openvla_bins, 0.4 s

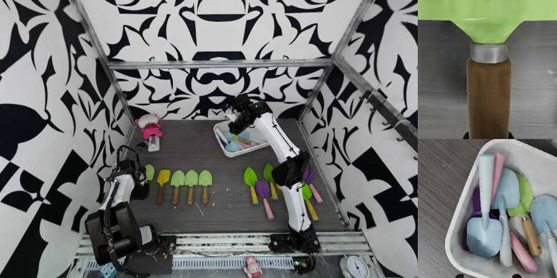R 128 -50 896, -20 24 95, 76 -58 31, 36. L -323 275 849, -6 56 83, 100 4 5, 23. Camera 884, 0 -63 -78

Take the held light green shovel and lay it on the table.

128 128 128 128 128 128 98 127 127 129 130 128 128 0
